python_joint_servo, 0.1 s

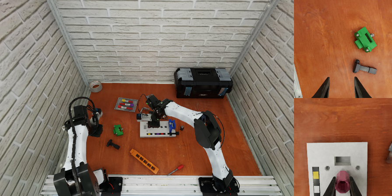R joints 43 127 103 -51 -15 -47, 330 60 52, -1 36 -93, 100 2 0, 21. L joints 20 68 53 -56 11 28, 249 357 133, 36 -7 -93, -19 -98 0, 38. Camera -118 80 895, 62 0 -78, 0 -100 1
right.servo_j([0.748, 2.224, 1.806, -0.891, -0.265, -0.812])
right.gripper.move(0.021)
left.servo_j([0.343, 1.187, 0.921, -0.969, 0.197, 0.493])
left.gripper.move(0.038)

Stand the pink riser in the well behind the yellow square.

right.servo_j([0.745, 2.227, 1.783, -0.878, -0.268, -0.815])
right.gripper.move(0.000)
left.gripper.move(0.039)
